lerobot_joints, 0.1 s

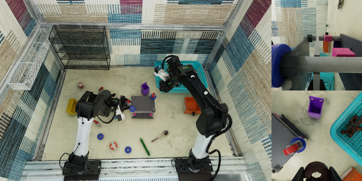R joints 17 104 102 -66 -9 -22, 397 -155 200, 29 26 -92, 65 -76 -1, 37. L joints -18 135 58 80 83 90, 346 20 81, -17 -98 0, 1 0 -100, 6. Camera -168 33 982, 57 -3 -82, -2 -100 1
{"right_j1.pos": 17.0, "right_j2.pos": 103.9, "right_j3.pos": 101.7, "right_j4.pos": -65.7, "right_j5.pos": -9.2, "right_j6.pos": -22.2, "right_grip.pos": 40, "left_j1.pos": -17.7, "left_j2.pos": 135.4, "left_j3.pos": 57.7, "left_j4.pos": 79.6, "left_j5.pos": 82.6, "left_j6.pos": 89.6, "left_grip.pos": 6}

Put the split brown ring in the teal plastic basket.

{"right_j1.pos": 13.3, "right_j2.pos": 109.1, "right_j3.pos": 107.7, "right_j4.pos": -63.5, "right_j5.pos": -12.8, "right_j6.pos": -27.1, "right_grip.pos": 33, "left_j1.pos": -17.7, "left_j2.pos": 135.8, "left_j3.pos": 56.9, "left_j4.pos": 78.7, "left_j5.pos": 81.6, "left_j6.pos": 90.1, "left_grip.pos": 0}
